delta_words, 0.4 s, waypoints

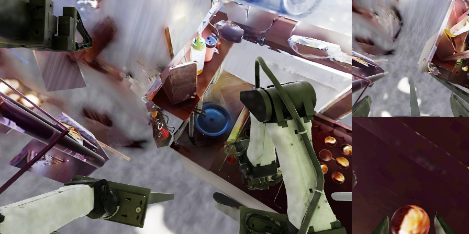R 251 811 67, 38 93 -1, 2 -2 -100, 52. L -227 247 256, 10 90 43, 99 -3 -17, 92. Camera 829, -9 92 38, 100 9 0

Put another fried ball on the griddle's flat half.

R down 2 away 2 tipaway 1 open 1 L right 0 tipaway 0
